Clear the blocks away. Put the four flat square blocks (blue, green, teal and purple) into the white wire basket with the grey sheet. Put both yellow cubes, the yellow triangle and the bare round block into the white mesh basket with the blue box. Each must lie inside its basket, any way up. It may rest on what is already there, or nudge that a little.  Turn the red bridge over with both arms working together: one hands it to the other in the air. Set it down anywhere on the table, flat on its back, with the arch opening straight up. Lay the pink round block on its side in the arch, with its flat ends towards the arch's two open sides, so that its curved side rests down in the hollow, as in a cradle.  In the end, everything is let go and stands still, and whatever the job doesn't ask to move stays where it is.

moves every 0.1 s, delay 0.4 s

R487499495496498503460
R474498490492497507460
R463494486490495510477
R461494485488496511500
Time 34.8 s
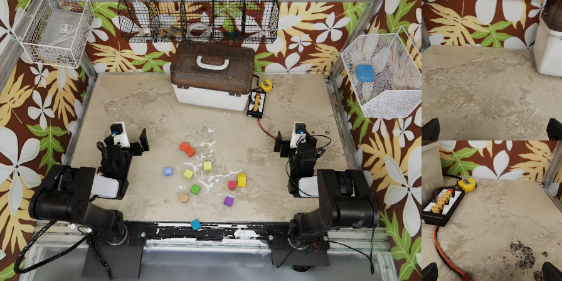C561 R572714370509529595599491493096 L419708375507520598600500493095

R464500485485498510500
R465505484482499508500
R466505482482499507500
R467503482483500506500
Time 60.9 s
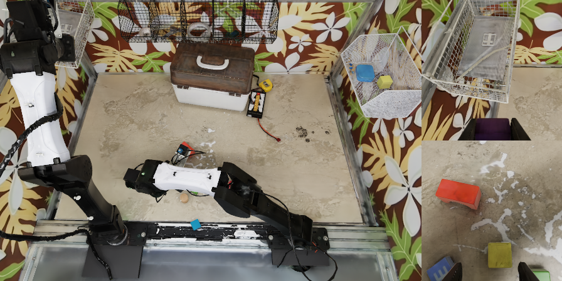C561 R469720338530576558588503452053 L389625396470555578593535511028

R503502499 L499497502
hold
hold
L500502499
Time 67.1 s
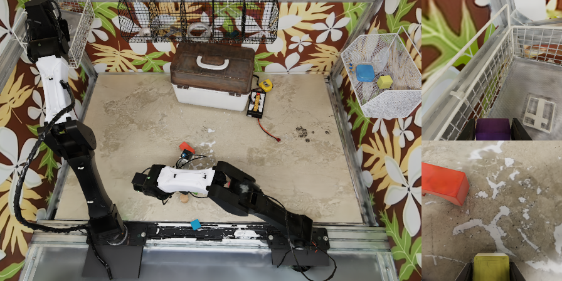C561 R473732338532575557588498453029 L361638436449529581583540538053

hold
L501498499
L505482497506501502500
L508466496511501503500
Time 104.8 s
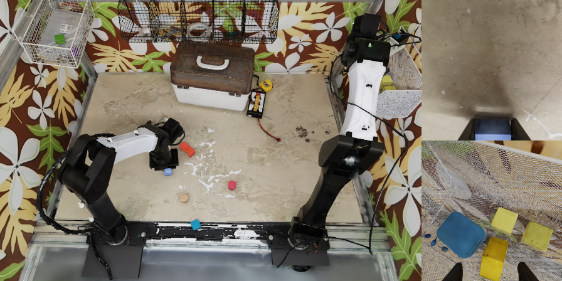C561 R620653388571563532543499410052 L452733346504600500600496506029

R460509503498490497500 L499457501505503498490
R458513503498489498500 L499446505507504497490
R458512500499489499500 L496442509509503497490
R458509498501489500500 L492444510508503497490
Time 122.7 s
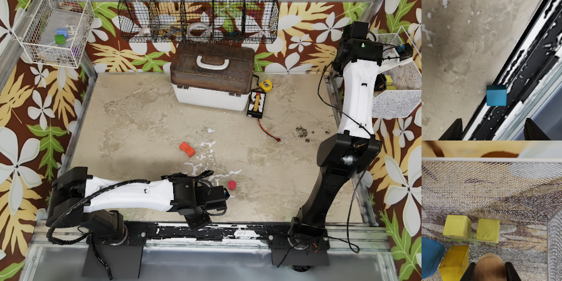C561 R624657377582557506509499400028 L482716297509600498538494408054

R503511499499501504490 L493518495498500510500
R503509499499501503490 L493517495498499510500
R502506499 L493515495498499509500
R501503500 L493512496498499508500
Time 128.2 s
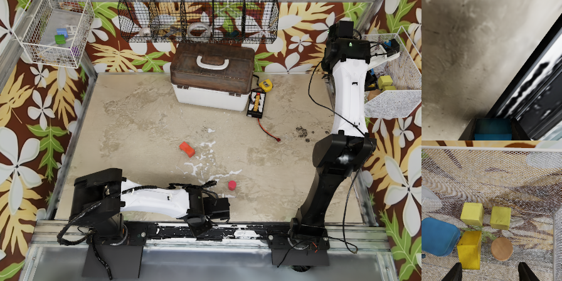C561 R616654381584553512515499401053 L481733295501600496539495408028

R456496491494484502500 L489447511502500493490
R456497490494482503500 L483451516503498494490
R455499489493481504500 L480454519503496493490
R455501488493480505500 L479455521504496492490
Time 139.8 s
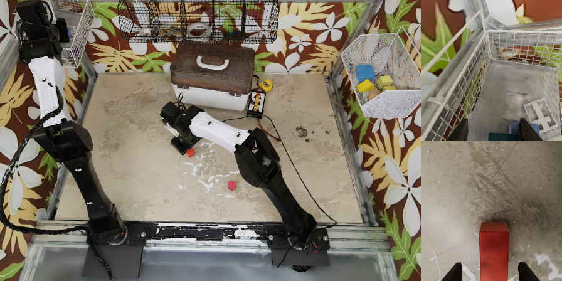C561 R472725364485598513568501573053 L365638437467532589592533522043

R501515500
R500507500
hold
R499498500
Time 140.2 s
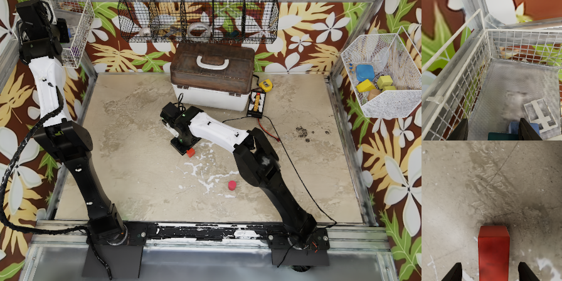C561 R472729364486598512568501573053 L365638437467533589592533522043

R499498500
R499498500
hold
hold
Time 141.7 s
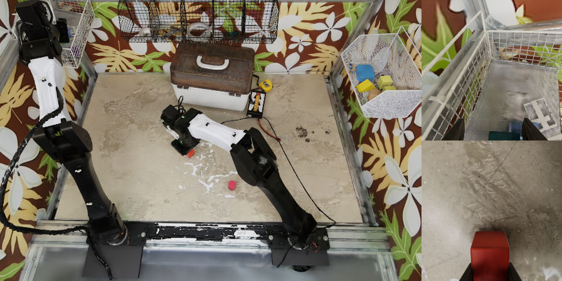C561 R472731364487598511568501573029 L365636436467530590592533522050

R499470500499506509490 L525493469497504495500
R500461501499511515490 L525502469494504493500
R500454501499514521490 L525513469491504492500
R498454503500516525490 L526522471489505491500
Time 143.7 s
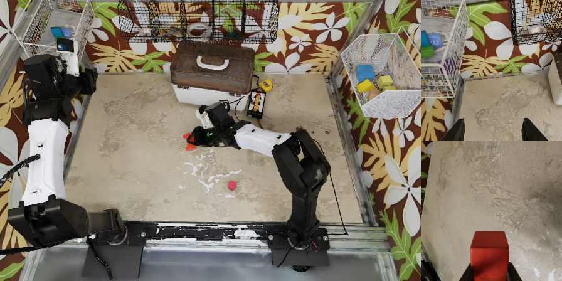C561 R476714364425563519566570528029 L402646391508539592598515485050

R495452504502492536490 L541516496512524496500
R498459502501488534490 L541515494512524496500
R500466499500484531490 L541516493512525497500
R502467497501481527490 L541515492511525497500
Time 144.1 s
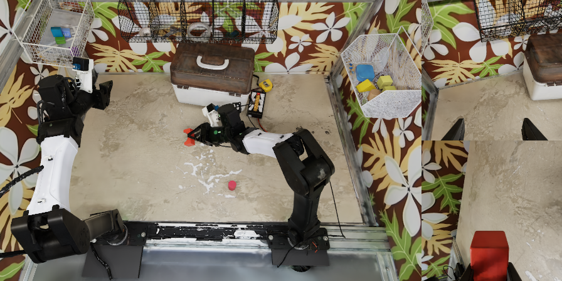C561 R476707366409537520540589521029 L413656387529531591593512466050

R504465495503479524490 L541516491511526498500
R502465494506484518490 L541517489511526498500
R500469493508489513490 L541520489511527498500
R499477492508494508490 L540524489510527498500
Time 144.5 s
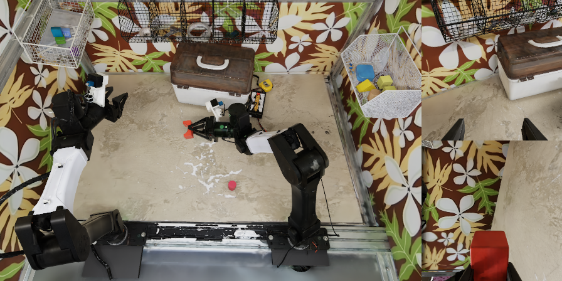C561 R477701369401511511512598518029 L424665384549522585585511448050

R499485495507497505490 L539526489509527499500
R499489498506498504490 L539526487509528499500
R499491499505499503490 L539525486510528499500
R499492500505500503490 L539526485510528499500
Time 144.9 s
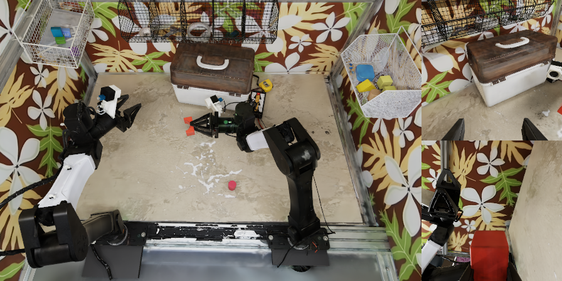C561 R478695369400498499498598519029 L435672379567513573572514432050

R499495501503500502490 L536526484509527499500
R500498501 L527517487508521500500
L523515488507519500500
R500502501 L520515488506518500500
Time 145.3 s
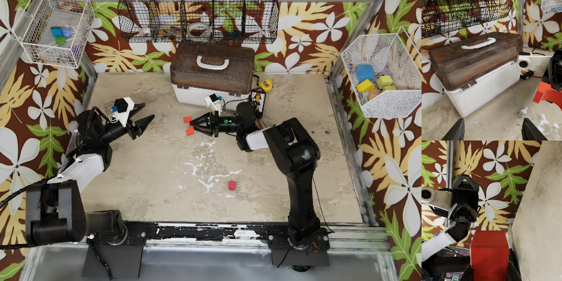C561 R478693368400495497495597523029 L446680376583507555553518417050

R500503501 L520520490503517500500
R500503500 L517521491501515500500
L514517492501513500500
L512515494501511500500
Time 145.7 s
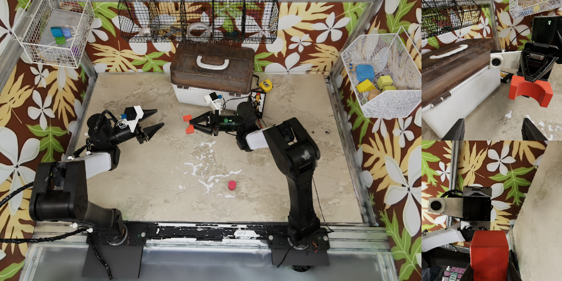C561 R478692368400494497494597525029 L453683373592503539537525411050

L510515496500510500500
L510516497499509500500
L509516497499509500500
L509515498498509500500
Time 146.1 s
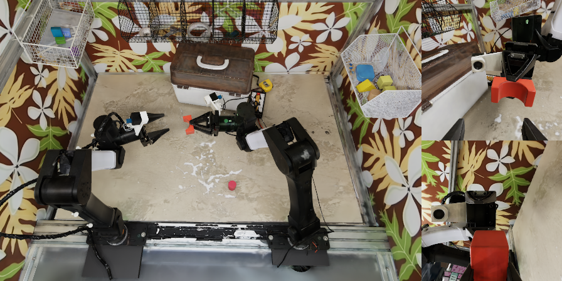C561 R478693368400494497494597524029 L457687370596501529527529408050

L508513499498507500500
L506511501498505500500
L504509502497504500500
L502510503496503500500
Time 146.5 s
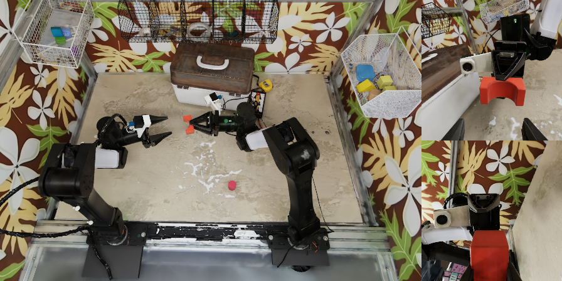C561 R478693368400494497494597524029 L459689369597501522521531407050

L502511504495503500500
L502511504495503500500
L502510503495502500500
L501506501497501500500
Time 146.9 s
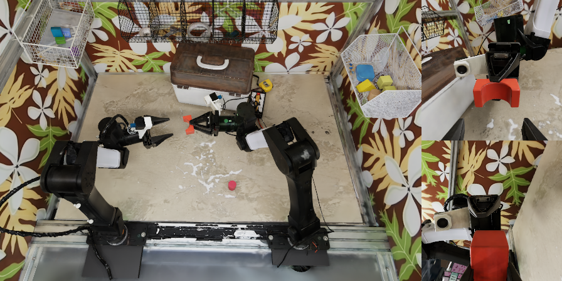C561 R478693368400494497494597524029 L460689368598500520519533407050

L501503500
L500502500
hold
hold
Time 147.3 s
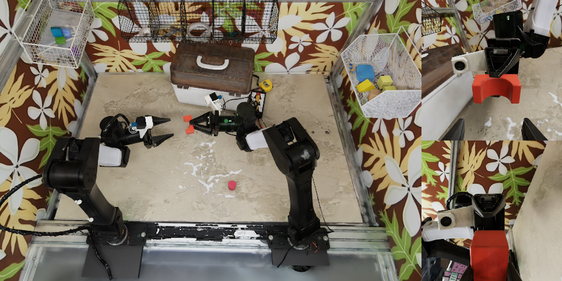C561 R478693368400494497494597524029 L461691369598501518517531406050

hold
L500501501499500500535
L500501501499500500535
L500501500499500500518
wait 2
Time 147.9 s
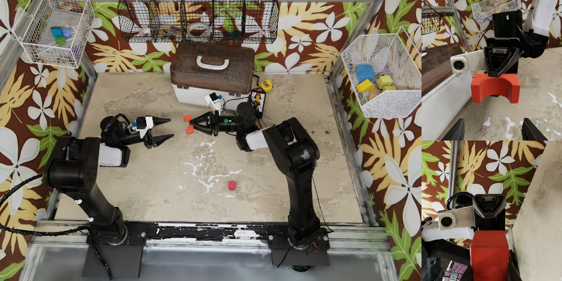C561 R478693368400494497494597524029 L461691369598501518517530406066

hold
L511501501
L521502503499500500500
L520502503
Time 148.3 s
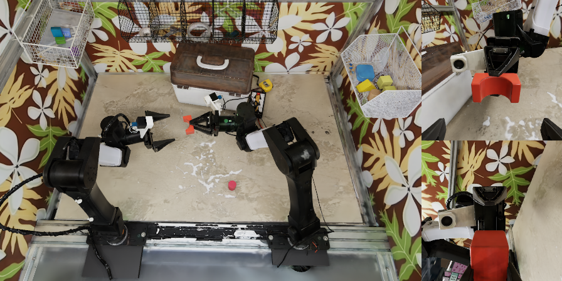C561 R478693368400495497494597524029 L461692369598501518517529406084

L517501508
L513501511500496501500
L513500511501496501500
L513501509501497501500
L510501509501496500500
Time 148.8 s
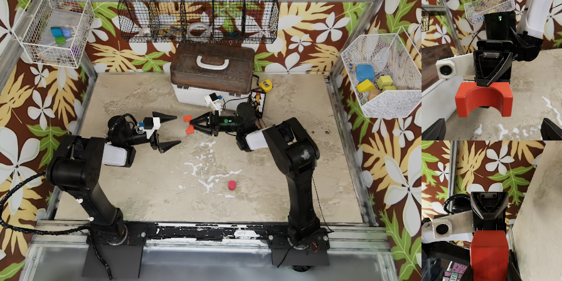C561 R478693368400495497494597524029 L467692367599501513513527405084

L508501509501496500500
L506500508502497500500
L507498508503497500500
L507498508503497500500
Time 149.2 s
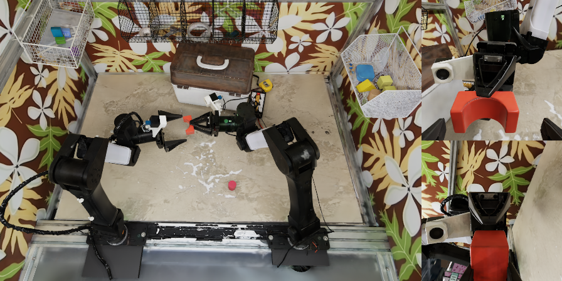C561 R478693368400495497494597524029 L472692369599502514513526404084

L507498507502497500500
L504498506502498500500
L501498506502498500500
L499498505502498500500
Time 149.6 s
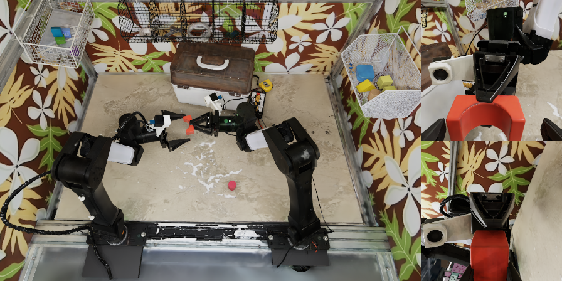C561 R478693368400495497494597524029 L474693370599502515514526404084

L499499504502498500500
L499498504502498500500
L499498504502498500500
L499498503502498500500
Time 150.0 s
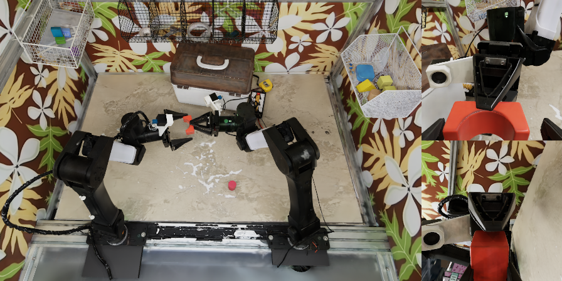C561 R478693368400495497494597524029 L476693370599502515514526404084

L499499502
hold
hold
L500499500501500500460
L500499500501500500460
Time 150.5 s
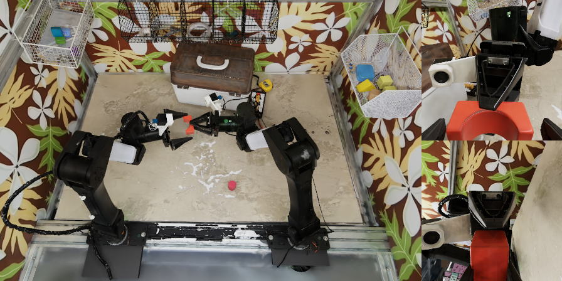C561 R478693368400495497494597524029 L476693371599502517516526405084

L500499500501500500460
L500499499501500500460
L500499499501500500460
L500499499501500500460
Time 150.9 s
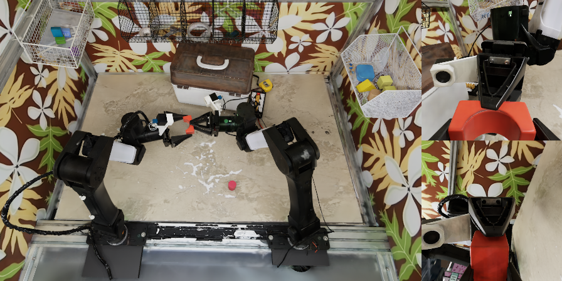C561 R478693368400495497494597524029 L476693371598502518516527405060

hold
hold
hold
hold
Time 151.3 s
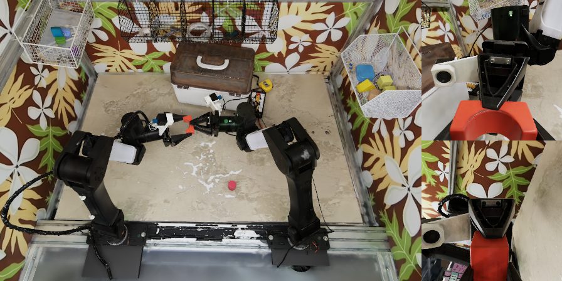C561 R478693368400495497494597524029 L476693371598502518516527405060

R500499501500500500524
R500499500500500500524
R500499500500500500522
hold
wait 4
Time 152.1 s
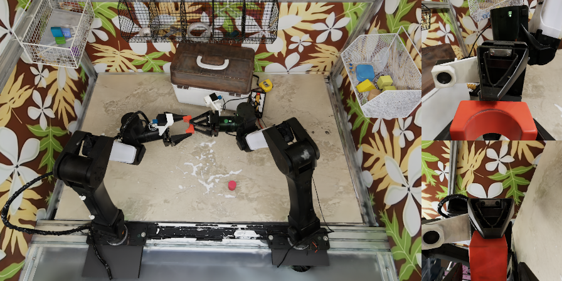C561 R478693368400495497494597524052 L476693371598502518516528406060

R514500501 L489503495498497502490
R529501501 L477506489497494504490
R534505492496506496500 L474512484495489509490
R535502485493512493500 L475515484495485514490
R525498476493514489500 L481522485493485519490
R517499476494515486500 L482530486490485523490
R515509480492515482500 L482537486487487526490
R515520480489514478500 L482542483485489528490
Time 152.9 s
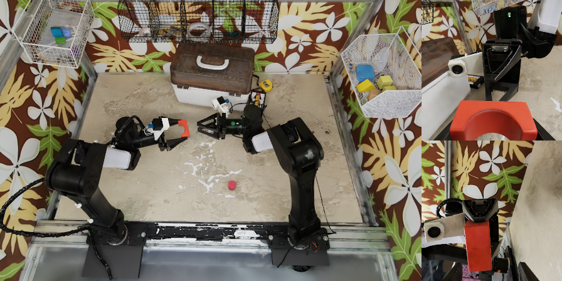C561 R488698366400500503500599515052 L470693366596508526522528407060

R516526479488512475500 L483544480484493530490
R517529478488510472500 L483541480485495531490
R518530476488507471500 L483533482487498531490
R519531475488505469500 L483527482488501531490
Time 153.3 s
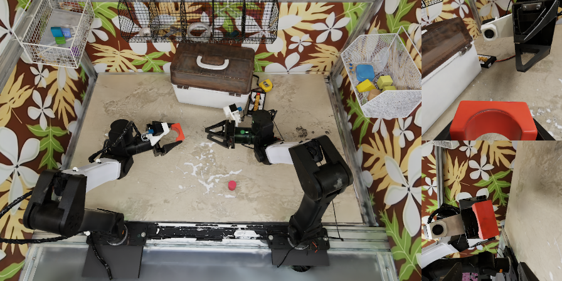C561 R493694357402513516514599509052 L465696363588528539530532410060

R519527476489502469500 L482524481489504530490
R519521477491500469500 L482523480489506530490
R519519476492497470500 L483522479489508529490
R520519475492495470500 L484521479489510528490
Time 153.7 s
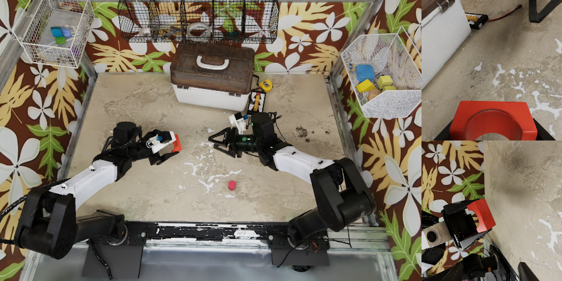C561 R497699350410538520538592495052 L461705358574555538524531408060

R520518475492492470500 L484521479489511528490
R520517476492491471500 L483521479488512528490
R519519477492489471500 L483520479489514527490
R519523477491488471500 L483518479489515526490
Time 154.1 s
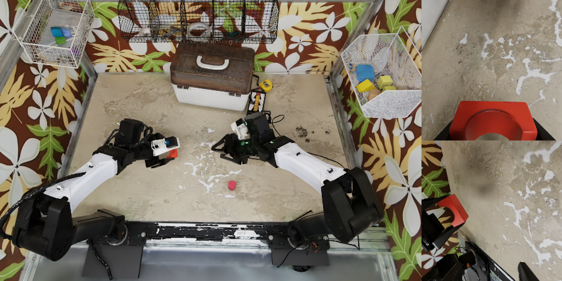C561 R501704344424563514562578488052 L457709354558576530509531405060

R519524477491486471500 L483518479489516525490
R518521478491485472500 L483518479488516525490
R518519480492484473500 L483518480488517524490
R518518481491483474500 L483518480488518524490
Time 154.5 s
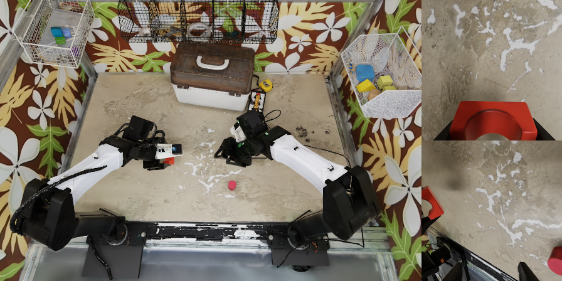C561 R504706338441581503580559491052 L454714351540590519490525404060

R518518482491482474500 L483520480488519523490
R517517483491483475500 L484520480488518522490
R515513485493487481500 L486515483490513517490
R515511487493488483500 L488513486492510513490
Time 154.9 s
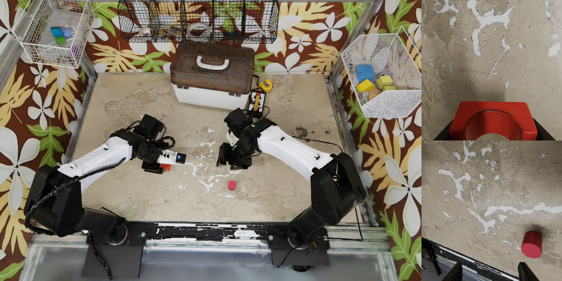C561 R507711334462592490593538500052 L452720348521598507469514406060

R513510489493489484500 L490510489493507509490
R510510491493489485500 L491511490493505507490
R510510490493490486500 L492512489493504507490
R511509489493490486500 L494511489494503505490
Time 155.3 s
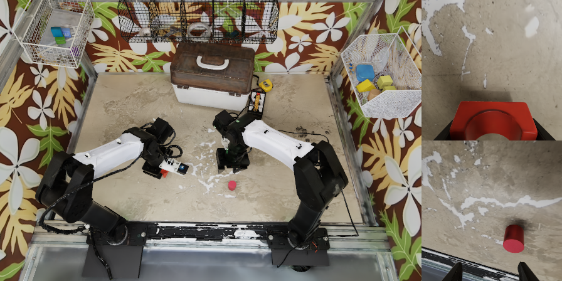C561 R509715331479596481597523511052 L450725345506600501455504411060

R510509490493490486500 L494511489494502504490
R509510491493489485500 L494512488493501504490
R510510490492489485500 L493514487493501504490
R511507491493492488500 L493512486493501504490
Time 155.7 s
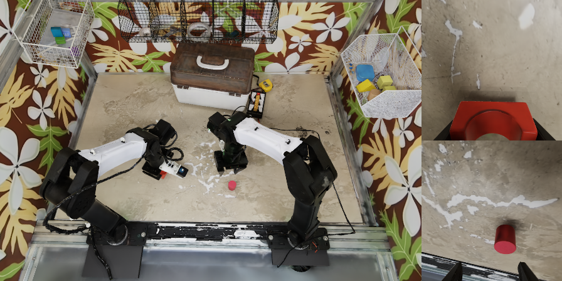C561 R510717331491597476597514520052 L449728345501600500451500413060

R511503491494495491500 L493509486493501503490
R510500491495497493500 L493506487493501503490
R509500492495498494500 L493506486493500503490
R508500492496499494500 L493506486493500503490
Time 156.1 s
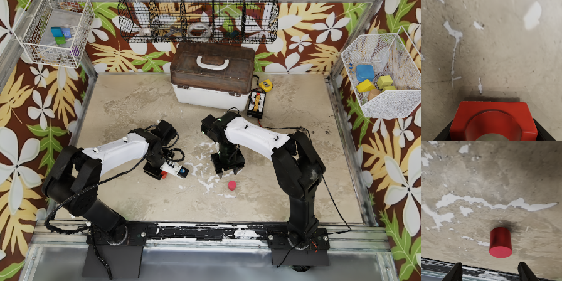C561 R510720331503596473595506529052 L449730345500600500450500414060

R507500492496499494500 L493506486493500503490
R506501493496499495500 L494506487493500503490
R505501494497500496500 L495504489494500503490
R503501496498500498500 L496502491496500502490
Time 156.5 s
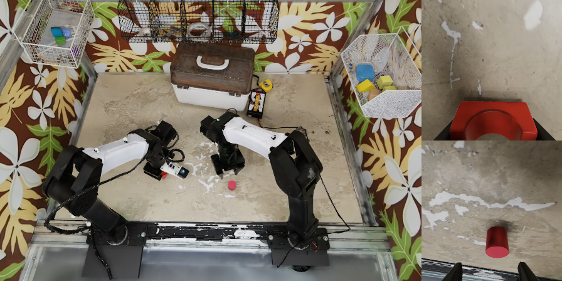C561 R511720330505596472595504531052 L449730346500600501449501414060

R502500498 L498500495
L498500495
L498500495
L498500495
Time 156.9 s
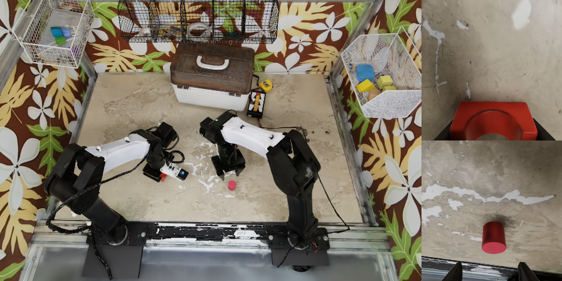C561 R513720329509595469595501532052 L448731344498600497449496414060

L498500496
L499500496
L499500496
L499500496
L499500497
L499500497
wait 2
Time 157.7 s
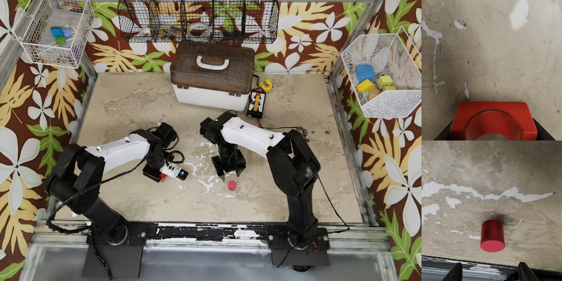C561 R513720329509594468595501532052 L448731343498600496449496414060

hold
R501510499 L500500501500500499526
R502517498 L501500501500500499526
R503520497 L501500501500500499523
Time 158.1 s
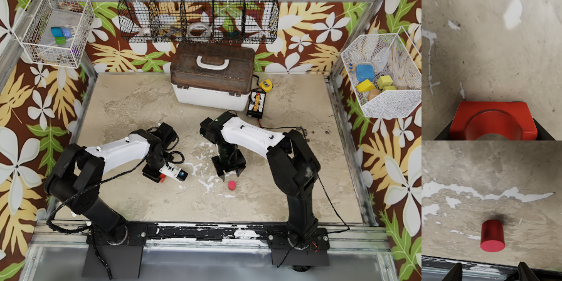C561 R513720329509594468595501532052 L448731343497600495449494414060

R500519499 L504499508503500498500
R498517501 L505498511504500498500
R498515501 L505498511504500498500
R498514501 L505498510504500498500
